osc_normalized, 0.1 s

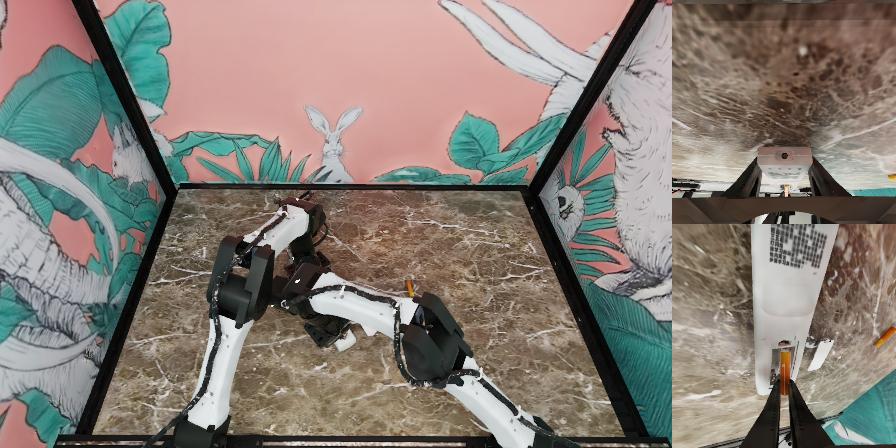R 250 47 40, 12 -33 -94, 59 -73 34, 9. L 365 116 17, -33 -18 -93, 52 -85 -2, 48. Camera -109 61 881, 63 0 -78, 1 -100 0

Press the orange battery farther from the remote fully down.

[0.000, 0.000, 0.000, 0.000, 0.000, 0.000, 0.94, 0.000, 0.000, 0.000, 0.000, 0.000, 0.000, 0.34]
